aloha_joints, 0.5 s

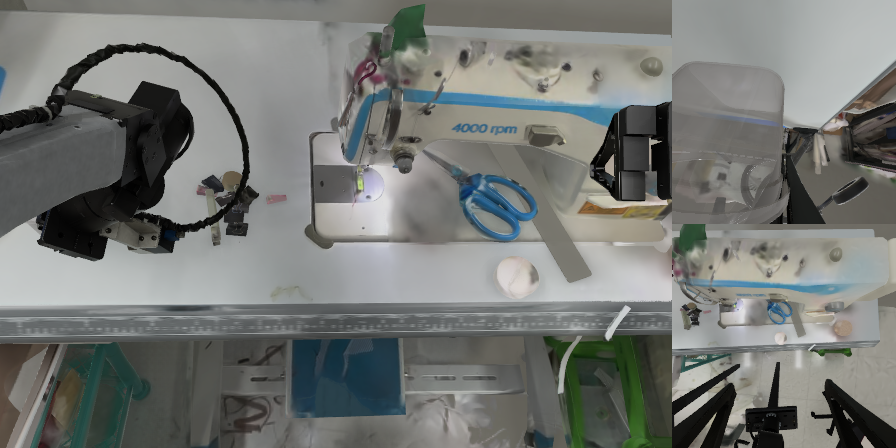R joints -13 78 99 -84 -6 -12, 277 -300 320, 46 -1 -89, -1 -100 0, 93. L joints -17 112 76 -55 -44 74, 365 257 81, 18 67 -72, -98 10 -15, 4. Camera 5 2 691, 51 -10 -86, -4 -100 9
[-0.305, 1.963, 1.320, -0.966, -0.761, 1.293, 0.04, -0.235, 1.356, 1.726, -1.466, -0.101, -0.201, 1.00]

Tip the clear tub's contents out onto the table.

[-0.305, 1.967, 1.293, -0.989, -0.786, 1.266, 0.00, -0.235, 1.356, 1.726, -1.466, -0.101, -0.201, 1.00]
